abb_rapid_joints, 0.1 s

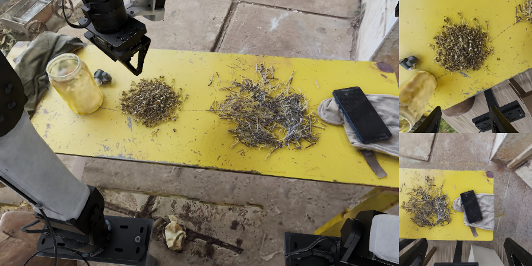R joints -12 76 98 -84 -6 -10, 273 -272 306, 48 0 -88, -1 -100 -1, 95. L joints -7 95 88 -83 0 27, 293 194 166, 0 1 -100, -57 -82 -1, 59. Camera -79 -5 551, 50 9 -86, 10 -99 -5
T_ROB_R: MoveAbsJ [-12.1,76.0,97.8,-83.7,-5.5,-10.3], vmax, fine, tool0;
T_ROB_R: g_MoveTo 94.6;
T_ROB_L: MoveAbsJ [-7.5,95.1,88.3,-83.0,-0.3,27.5], vmax, fine, tool0;
T_ROB_L: g_MoveTo 59.4;

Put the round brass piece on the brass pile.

T_ROB_L: MoveAbsJ [-7.3,94.8,88.1,-83.3,0.1,27.7], vmax, fine, tool0;
T_ROB_L: g_MoveTo 60.4;
